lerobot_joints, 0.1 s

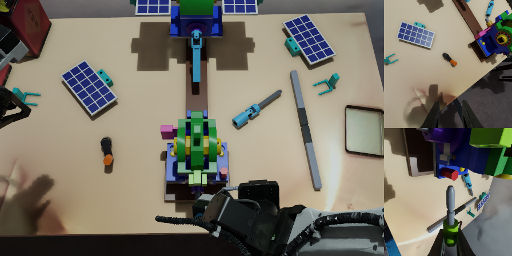R joints 65 96 27 -2 38 -35, 202 -121 150, 66 -3 -75, 75 7 66, 15. L joints 8 82 63 -55 24 37, 301 281 308, 29 -37 -88, -56 -81 16, 28. Camera 12 -7 856, 41 0 -91, -1 -100 -1
{"right_j1.pos": 65.3, "right_j2.pos": 96.4, "right_j3.pos": 27.2, "right_j4.pos": -2.4, "right_j5.pos": 37.8, "right_j6.pos": -34.6, "right_grip.pos": 16, "left_j1.pos": 7.7, "left_j2.pos": 81.9, "left_j3.pos": 62.7, "left_j4.pos": -55.5, "left_j5.pos": 24.2, "left_j6.pos": 36.8, "left_grip.pos": 30}

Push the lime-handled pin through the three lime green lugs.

{"right_j1.pos": 65.4, "right_j2.pos": 96.2, "right_j3.pos": 28.2, "right_j4.pos": 1.0, "right_j5.pos": 39.8, "right_j6.pos": -33.3, "right_grip.pos": 0, "left_j1.pos": 7.7, "left_j2.pos": 81.9, "left_j3.pos": 62.7, "left_j4.pos": -55.5, "left_j5.pos": 24.2, "left_j6.pos": 36.8, "left_grip.pos": 30}
